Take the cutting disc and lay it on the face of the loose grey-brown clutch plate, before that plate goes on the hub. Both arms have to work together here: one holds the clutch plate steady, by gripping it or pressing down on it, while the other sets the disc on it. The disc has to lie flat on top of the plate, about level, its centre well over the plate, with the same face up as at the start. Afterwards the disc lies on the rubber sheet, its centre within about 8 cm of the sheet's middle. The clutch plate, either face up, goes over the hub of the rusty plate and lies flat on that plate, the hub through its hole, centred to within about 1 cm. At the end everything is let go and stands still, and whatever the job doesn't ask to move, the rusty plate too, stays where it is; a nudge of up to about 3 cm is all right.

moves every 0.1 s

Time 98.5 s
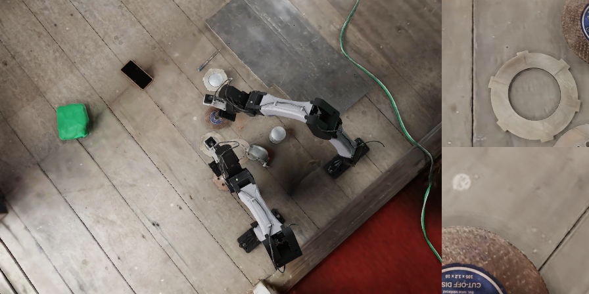C580 R499857351446584510519500598045 L498843304463579549578498562000

R505472476501490499500 L490523506501492502500
R506471469501487501500 L491521505501492502500
R503466468502487504500 L492517506501493502500
R502467472502490507500 L493513505501494502500
R500467479503493508500 L493512504501495502500
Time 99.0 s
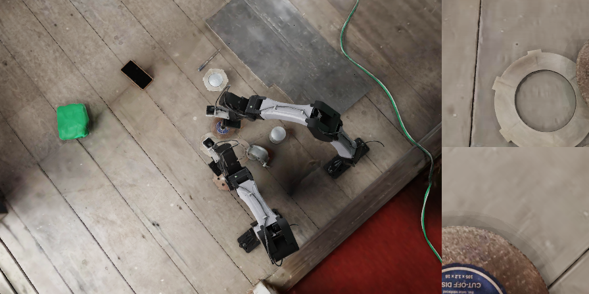C580 R505860340455589501506502600045 L496849305459579546574499567000

R498468486503496510500 L494511503501495502500
R494468489503498511500 L495511502500496501500
R492467491503498512500 L496510502500497501500
R487464493504499514500 L497509502500497501500
R487464493504499514500 L497510501500497501500
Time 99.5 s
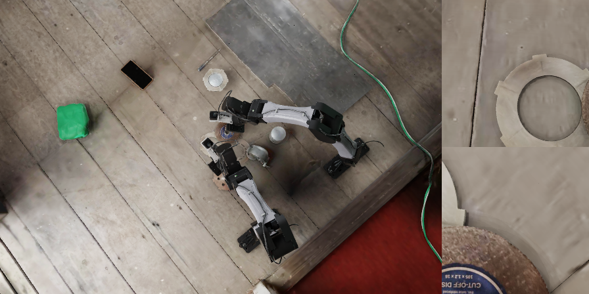C580 R508863336457590499503503600045 L495851305457578546572498569000

R487465492504499513500 L497510501499497501500
R487466493504499513500 L497510501499497501500
R486465495504499513500 L498509501
R486465497504500513500 L498508501
R486464499503500512500 L498507500
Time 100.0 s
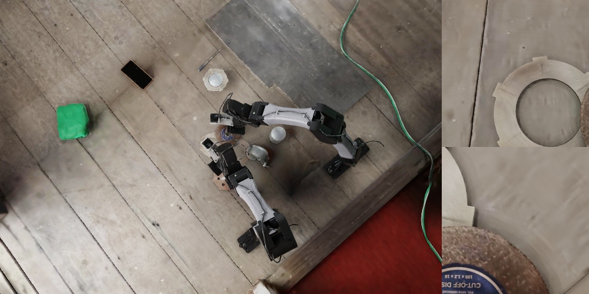C580 R508863335456590498502503600045 L495852306456577546571499570000

R486464499503500512500 L498507500
R486464499503500512500 L498507500
R486464499503500512500 L498507500
R486464499503500512500 L499507500
R486464499503500512500 L499507500
R487466499503500512500 L499506500
R488471501503501510500 L499504500
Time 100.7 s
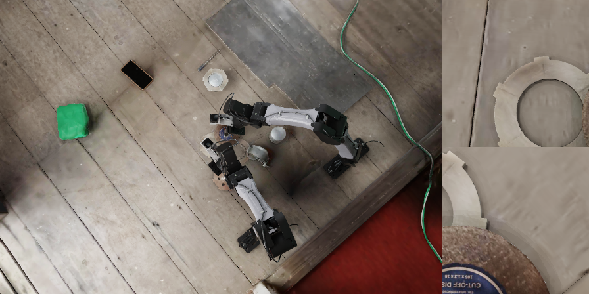C580 R507858334451587499501501600045 L495853306456578545571499570000

R492482502502501507500 L499504500
R495492502501501504500 L499504500
R497495502 L499504500
R497495502 L499504500
R496494502 L499504500
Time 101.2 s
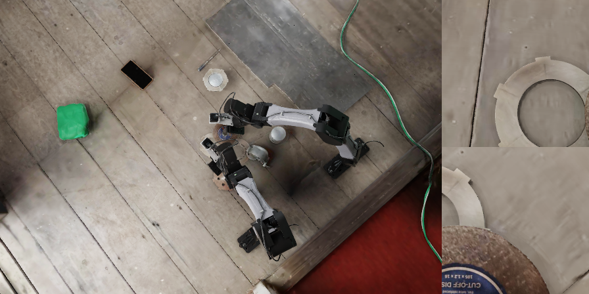C580 R506856334449586500501500600045 L494853306456578545571500571000

R497494502 L500502500
R497495502
R497494502
R497494502
R497495502
R497495502
R498495502
R493497500 L499510500
R489500499 L497520501
R485502498 L496528501
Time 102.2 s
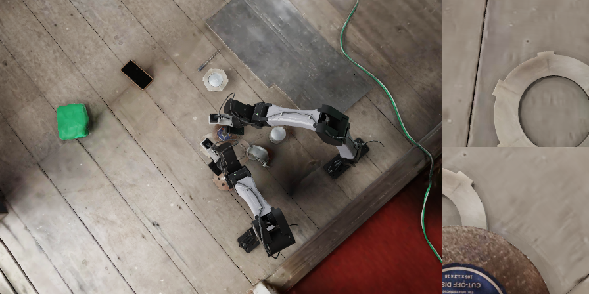C580 R505856333448586500500500600045 L495858305456579543570500571000

R482504498 L495527502
R483505501 L495515505
R482510502 L495507506504501501500
R483515503 L495504506504501501500
R485515503500503499500 L496503503
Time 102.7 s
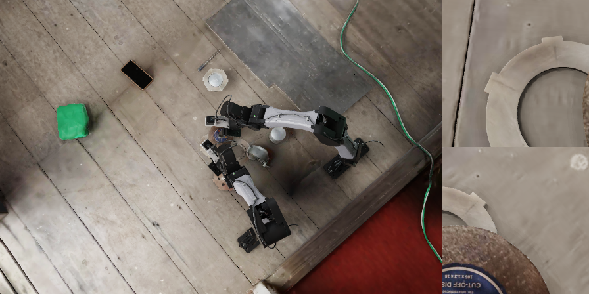C580 R501855331447585499499500600045 L494865306456578544570500571000

R485514503500503499500 L498505500
R485513503501503500500 L498505499500501499500
R485513504501503500500 L499506499
R486514503501503499500 L500507498499501499500
R485514504501503499500 L501508496498501498500
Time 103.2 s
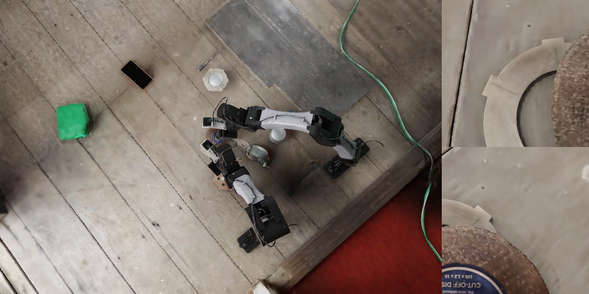C580 R498857330446584499499501600045 L494866307455577545570500571000

R485514504501503499500 L502510494497501497500
R488514505501503499500 L503510493496501497500
R492514505501504498500 L503510492496501497500
R494513506501504498500 L503510492496501497500
R494511506501504499500 L503510492496501497500
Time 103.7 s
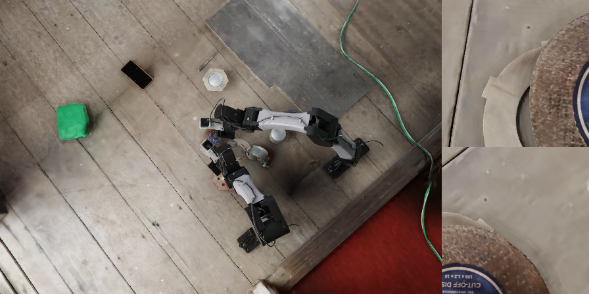C580 R496858329446584498499501600045 L494866307455577545570499571000

R494511506501503499500 L503510492496501497500
R494512506501503499500 L503510492496501497500
R494512506501503499500 L503510493496501497500
R494512506502503499500 L503510493496501497500
R494511507502503499500 L503510493496501497500
R494511507502503499500 L503510493496501497500
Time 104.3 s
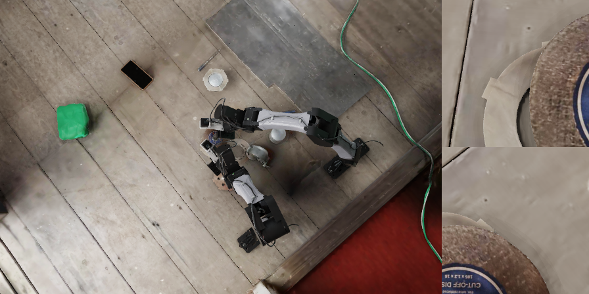C580 R496858329446584498499501600045 L494866307455577546570499571000

R494512506501503499500 L504510493496501498500
R494512506501503499500 L504510493496501498500
R494512506501503499500 L504510492495501498500
R494512507502503499500 L504510492495501498500
R494512507502503498500 L504510492495501498500
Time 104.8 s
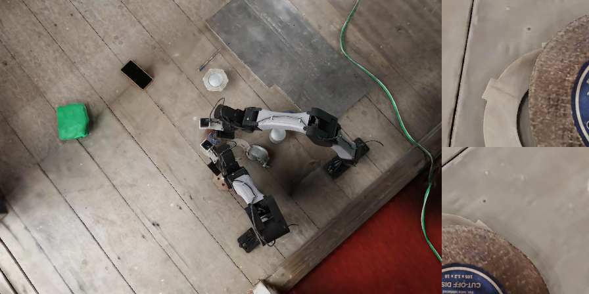C580 R496858329446584498499501600045 L493866307455577546570499571000

R495510506501503499500 L504510492495501498500
R496506505 L504510492495501498500
R496505504 L504510492495501498500
R496505504 L504509492495501498500
R496505504 L504509493496501498500
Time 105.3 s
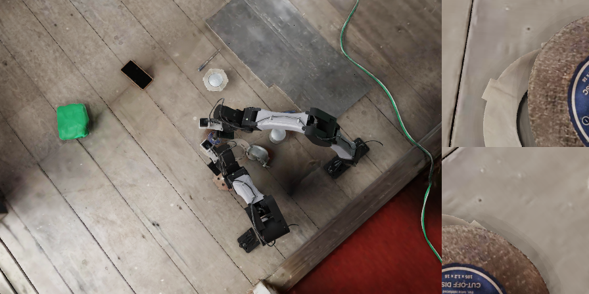C580 R495860330447585499500501600045 L493866307455577546571499571000

R496505504 L504509493496500497500
R496505504 L504509493496500497500
R496504504 L504509493496500497500
R497503503 L504509493496500497500
R499501502 L504509492496500497500
L504509493496500497500
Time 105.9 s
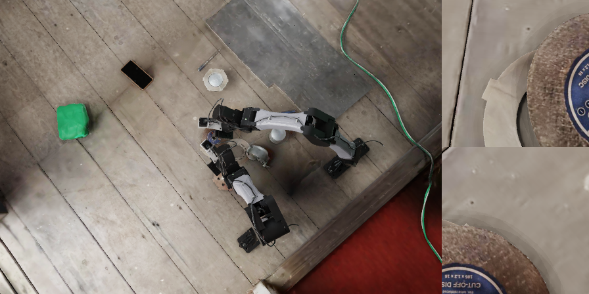C580 R495861330447585500501501600045 L493866307455577546571499571000

L504509493496500497500
R498502501 L502507495497500498500
R498504500 L501504497499500499500
R498505499 L500502499
R498505499 L500502500500500500500
R498506498 L500502500
R497507497 L500502500
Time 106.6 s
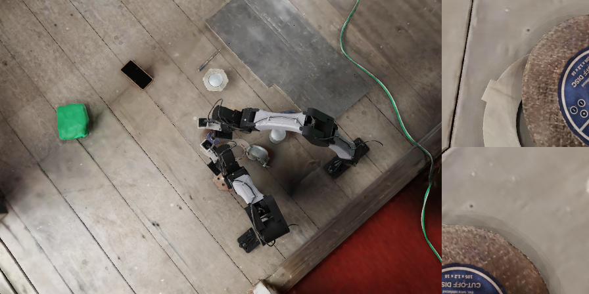C580 R494862330447585500501500600045 L493866307455577546571499571000

R496506497 L500502499
R496505496 L500502499
R497503498 L501502499
R498501499 L501502499
R498500501 L501502498
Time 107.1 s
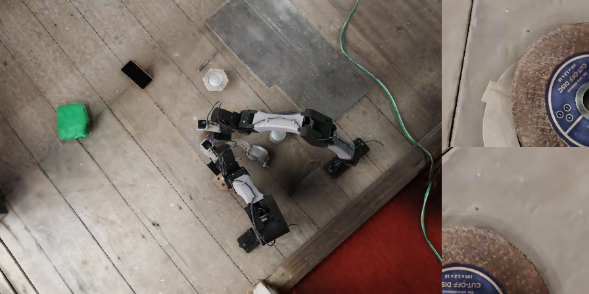C580 R493863329447585500501501600045 L493866307455577546571499571000

L501502498
L501502498
L501502498
L501502498
L501502498
L501502498
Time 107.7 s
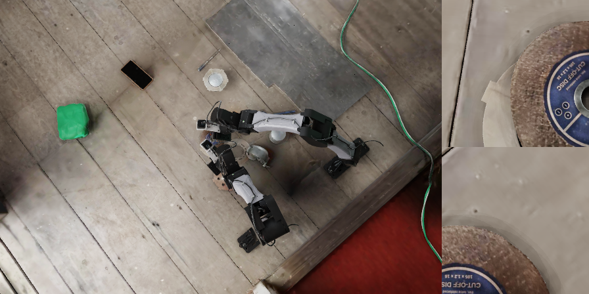C580 R493863329447585500501500600045 L493866307455576546571499571000

L501502498
L501502498
L501502498
L501502498
L501502498
L501502498
L501502498
L501502499
R499502499 L500502499
R499504498 L500502500
R499503498
R499503498
R499503498
R499503498
R499503498
R499503498
R499503498
R500503498
R500502498
R500502498
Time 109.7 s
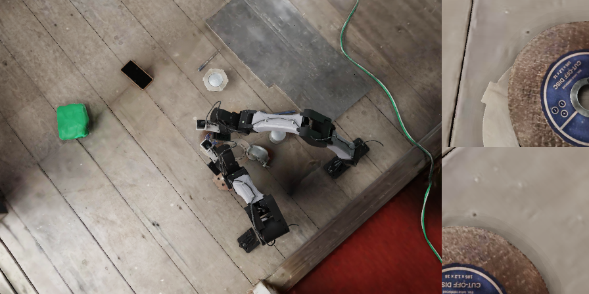C580 R492864329446584501502500600045 L493866307455576546571499571000

R501502498
R501502498
R501502498
R501502498
R501502498
R501502499
R501502499
R502502499
R502502499
R501501499500500499514 L500502500499500499504
R500501500500500499508
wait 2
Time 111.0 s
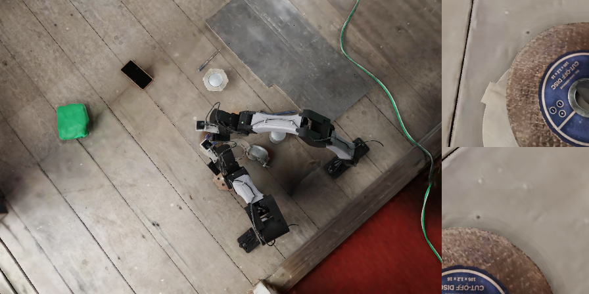C580 R492864328446584501501500600053 L493866307455576547571499571000

R501498501
R501498501
R501498501
R502499501
R503500501
R503501501
R503501501
R503501501
R503501501
R503500501
R503500501
R503501501
R503501501
R503501501
R503500501
R503500501
R503501501
R503501501 L500502499
R503500501 L501503498
R503500501 L501503498
R503501501 L501503498
R503501501 L501503498
R503501501 L501503498
R503501501 L501503498
R503500500 L501503498
R503500500 L501503498
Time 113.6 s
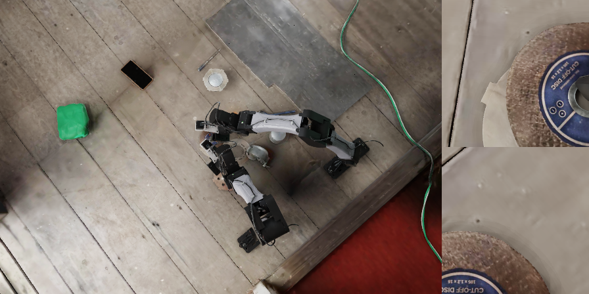C580 R491864329446584501502500600053 L493866307455576547571499571000

R502500501 L501503498
R502500501 L501503498
L501503498
L501503498
L501503498
L501503498
L501503498
L501503498
L501503498
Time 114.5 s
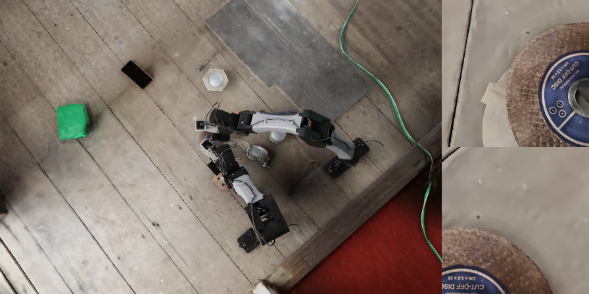C580 R492864328447585501502500600053 L493866307455576547571499571000

L501503498
L501503498
L501503498
L501503498
L501503498
R500499500500499500495 L501503498
R500499500500499500495 L501503498
R499499500500500500495 L501503498
R499499499500500500495 L501503498
R499499499500500500495 L501503498
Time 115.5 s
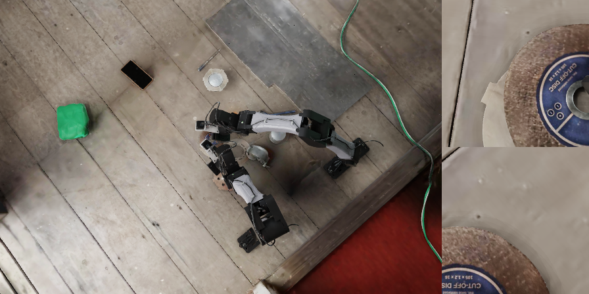C580 R492864328447585501502500600045 L493866307455576547571499571000

R500500500500500500495 L501503498
R500500500500500500495 L501503498
R500500500500500500495 L501503498
R500500500500500500508 L501503498
L501503498
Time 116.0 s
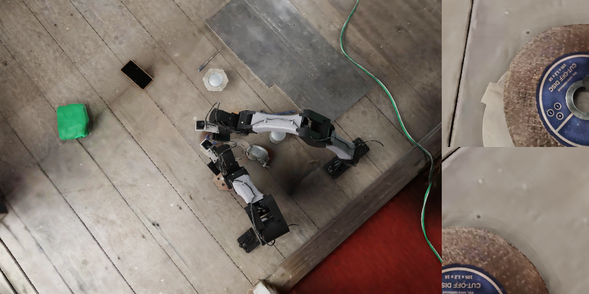C580 R492864328447585501502500600044 L493866307455576547571499571000

L501503498
L501503498
L501503498
L501503498
L501503498
L501503498
L501503498
L501503498
L501503498
L501503498
L501503498
R500500500500500500514 L501503498
R501501500 L501503498
R501501500500500500496 L501503498
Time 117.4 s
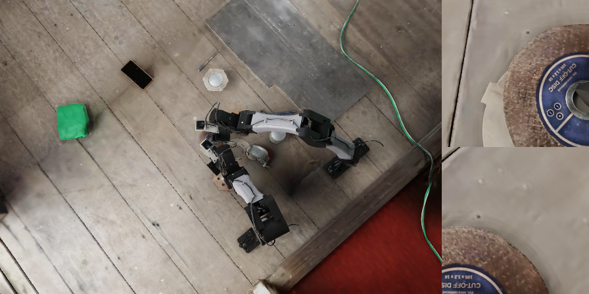C580 R492864328447585501502500600055 L493866307455576547571499571000

R501501500500500500490 L501503498
R501501500500500500495 L501503498
L501503498
L501503498
L501503498
L501503498
L501503498
L501503498
L501503498
L501503498
L501503498
L501503498
L501503498
L501503498
L501503498
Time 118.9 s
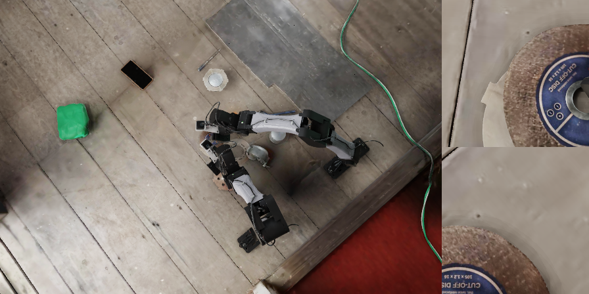C580 R492864328447585501502500600047 L493866307455576547571499571000

L501503498
L501503498
L501503498
L501503498
R500500499498500500500 L501503498
L501503498
L501503498
L501503498
L501503498
L501503498
L501503498
L501503498
L501503498
L501503498
L501503498
L501503498
L501503498
L501503498
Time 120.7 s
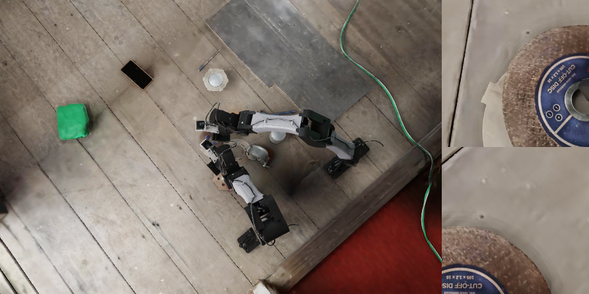C580 R492864328447585499501502600047 L493866307455576547571499571000

L501503498
L501503498
L501503498
L501503498
R500500501501500500495 L501503498
R500499501501500500495 L501503498
R500500501501500500495 L501503498
R500499501501499500495 L501503498
R500500501501499500495 L501503498
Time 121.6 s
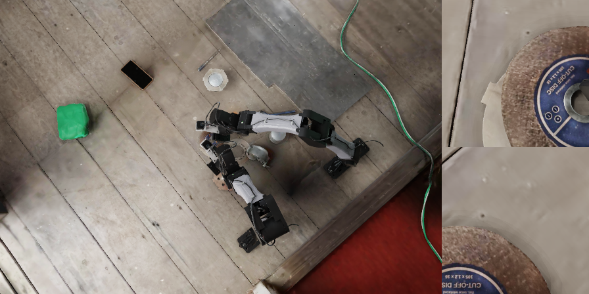C580 R492864328447585499502502600045 L493866307455576547571499571000

R500500501501499500508 L501503498
L501503498
L501503498
L501503498
L501503498
L501503498
L501503498
L501503498
L501503498
L501503498
L501503498
L501503498
L501503498
L500498500501500500500
L499494503502500501500
L497488505504500502500
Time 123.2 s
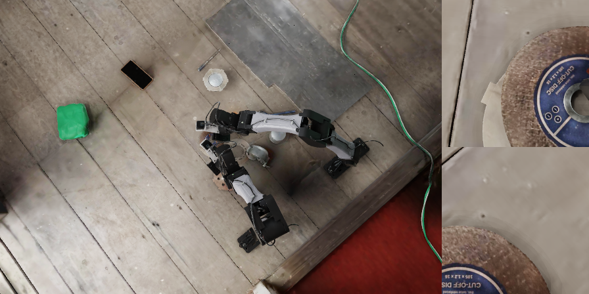C580 R492864328447585499501502600045 L493866307455576547571499571000

L495481507506500503500
L493476508508499504500
L491470508509499505500
L492461500505499502500
L495451493502500499500
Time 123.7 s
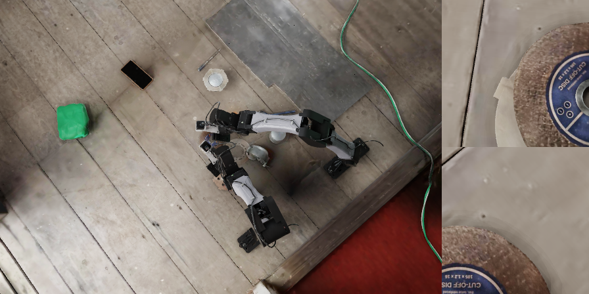C580 R492864328447585499501502600045 L492865304455578544569499572000

L497442490499501497500
L498437492498502497500
R498496501500501501500 L501441488496503496500
R496491501501501502500 L504448482493503494500
R493485502501501504500 L505460487496503496500
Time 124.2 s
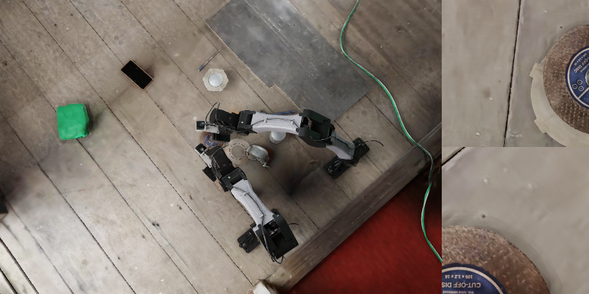C580 R492864328447585499500502600045 L491851297461585535569501573000

R490477503501501506500 L504469495500503498500
R488469504502501508500 L504475502503503501500
R485461504502501510500 L500474507506502503500
R486452507501502508500 L495471515507503504500
R487443509501502506500 L492471521508503504500
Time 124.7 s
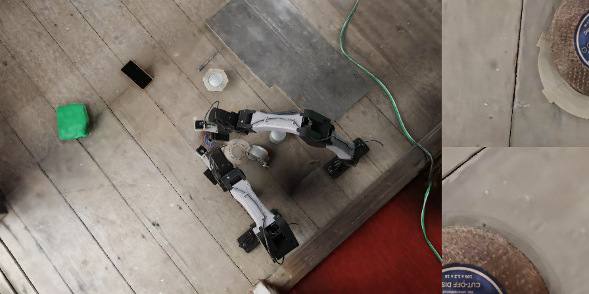C580 R491862328446584499499500600045 L494851293467589530570502572000

R499443518500502502500 L490471525508504504500
R515452526499502497500 L490474527507504503500
R520469522499502496500 L492476522506504503500
R526475523499506498500 L492476521507503503500
R527475521499509502500 L492476521507503503500
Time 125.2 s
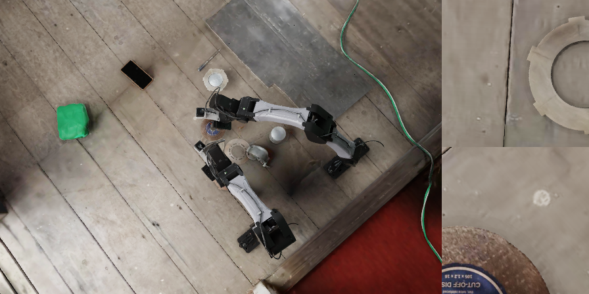C580 R495852338451587502503499600045 L493851297469590530572502570000

R531474525499512504500 L492476522507503503500
R520474519500510505500 L492475520507503504500
R518475525500512507500 L492475520507503504500
R519478528500514507500 L492476520506503504500
R526481530500516507500 L491477522506504503500
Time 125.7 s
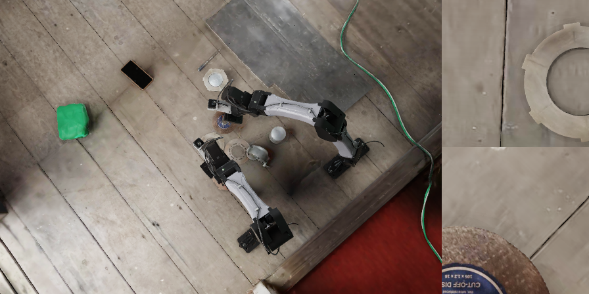C580 R507851346454589506512500599045 L492851299471591529573502568000

R515477526501514508500 L493477520507503503500
R514475527502514510500 L493478520507503503500
R514475529502514510500 L493479520507503503500
R522478532501516509500 L492479521506504503500
R515478528501514509500 L492478520507503503500
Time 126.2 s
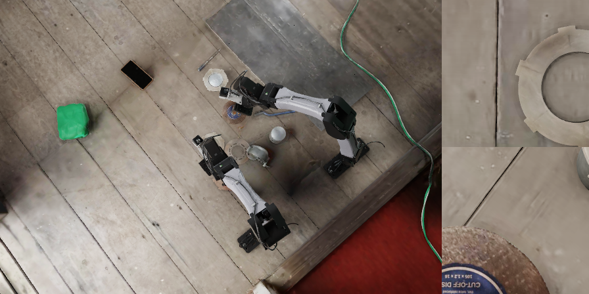C580 R518851356456589512526499597045 L491852301473592528575501566000

R516478528502515509500 L492479520507503504500
R517478528502515509500 L492481520507502504500
R523479531502516508500 L492484520508502504500
R515478526502514509500 L492481521508502505500
R517479529503514509500 L491481521509502505500
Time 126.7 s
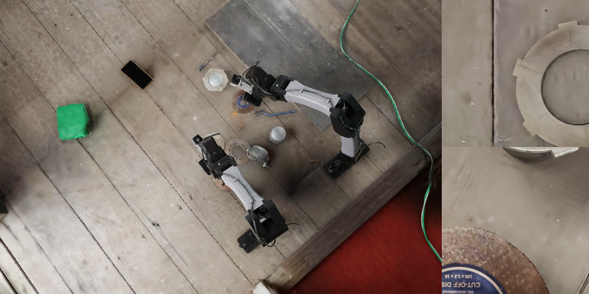C580 R527850366458589518538499593045 L491855301475593527575501566000

R518480529503515509500 L491483522510501506500
R524481533503516508500 L491485522510501506500
R517480527503514508500 L492484521510501506500
R518480528503514508500 L493488519509501505500
R519480528503515508500 L494491518508501505500
